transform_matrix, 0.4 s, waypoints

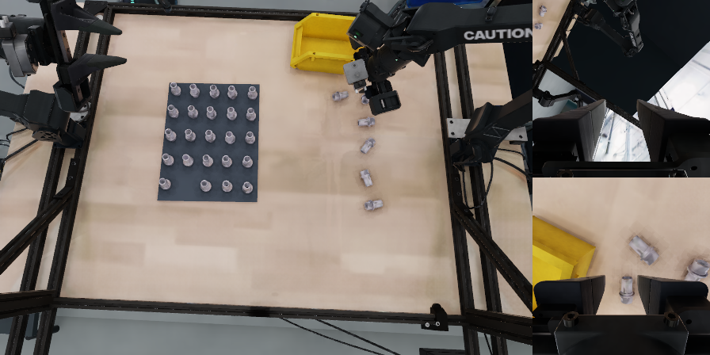R 152 -215 57, 19 16 -97, -92 -32 -23, 35. L -2 215 363, 0 -100 -6, 58 -5 81, 34. Camera -296 -3 768, 28 0 -96, 4 -100 1
right matrix: 0.350 -0.917 0.192 0.152 -0.933 -0.323 0.158 -0.215 -0.082 -0.235 -0.969 0.057; gripper: 0.035
left matrix: 0.812 0.584 -0.003 -0.002 0.034 -0.053 -0.998 0.215 -0.583 0.810 -0.062 0.363; gripper: 0.034

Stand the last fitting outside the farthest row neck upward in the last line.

right matrix: 0.349 -0.916 0.196 0.146 -0.934 -0.322 0.158 -0.200 -0.082 -0.238 -0.968 0.042
left matrix: 0.816 0.579 -0.001 -0.001 0.049 -0.071 -0.996 0.211 -0.577 0.813 -0.086 0.356; gripper: 0.035
